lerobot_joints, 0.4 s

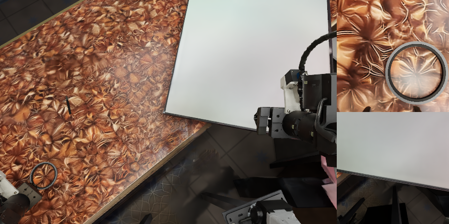R joints -16 67 75 -74 2 4, 240 -309 241, 39 -15 -91, -35 -94 0, 93. L joints 31 88 50 -24 3 6, 308 409 72, 43 19 -88, 42 -91 0, 39. Camera 182 -4 764, 30 -10 -95, -34 -94 -1
{"right_j1.pos": -15.8, "right_j2.pos": 67.2, "right_j3.pos": 75.2, "right_j4.pos": -73.7, "right_j5.pos": 2.0, "right_j6.pos": 4.3, "right_grip.pos": 100, "left_j1.pos": 30.8, "left_j2.pos": 88.3, "left_j3.pos": 50.1, "left_j4.pos": -24.2, "left_j5.pos": 3.1, "left_j6.pos": 5.6, "left_grip.pos": 41}

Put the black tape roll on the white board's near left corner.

{"right_j1.pos": -15.8, "right_j2.pos": 67.2, "right_j3.pos": 75.2, "right_j4.pos": -73.7, "right_j5.pos": 2.0, "right_j6.pos": 4.3, "right_grip.pos": 100, "left_j1.pos": 31.7, "left_j2.pos": 99.0, "left_j3.pos": 48.7, "left_j4.pos": -10.8, "left_j5.pos": 3.4, "left_j6.pos": 6.2, "left_grip.pos": 40}
